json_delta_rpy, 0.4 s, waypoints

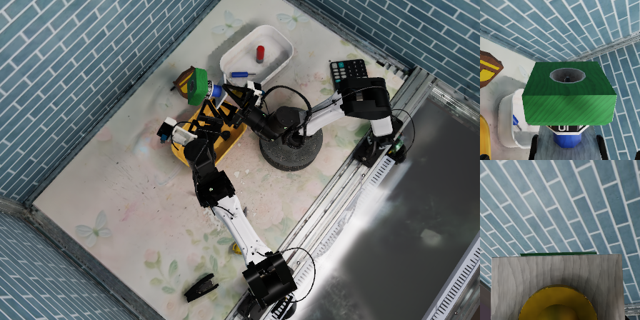R 426 -26 263, 96 12 26, 18 44 -88, 69. L 424 60 303, 66 -71 -22, -17 -44 88, 91. Camera 72 344 1417, 17 -21 -96, -79 -62 0

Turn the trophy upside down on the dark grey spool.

{"right": {"position": {"x": 0.0, "y": -0.1, "z": 0.0}, "rotation": {"roll": 0.1, "pitch": 0.0, "yaw": 0.0}, "grip": 0.30}, "left": {"position": {"x": 27.3, "y": -22.4, "z": -2.0}, "rotation": {"roll": -0.4, "pitch": -0.6, "yaw": 0.6}, "grip": 0.98}}
